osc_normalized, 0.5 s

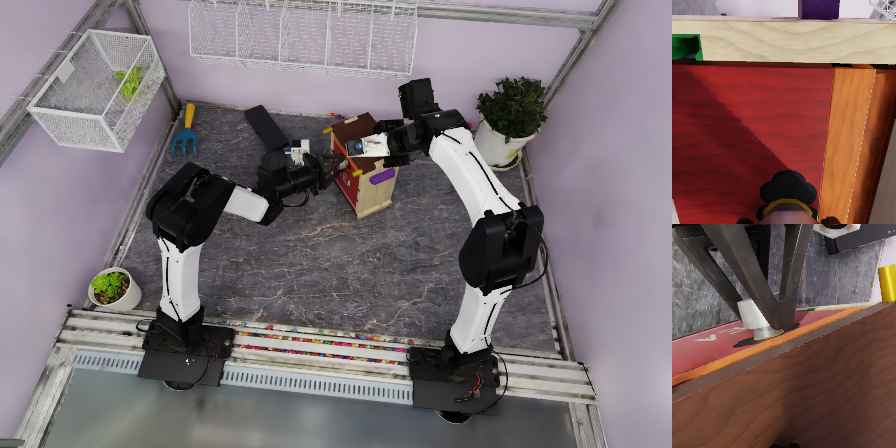R 435 -75 223, 38 51 -77, 79 24 56, 0. L 438 1 159, 56 -83 -3, 2 -2 100, 28. Camera -160 -30 888, 50 3 -87, 10 -100 2

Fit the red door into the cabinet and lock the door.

[0.000, 0.000, 0.000, 0.000, 0.000, 0.000, 1.00, -0.002, -0.002, -0.003, 0.006, 0.003, -0.002, 1.00]
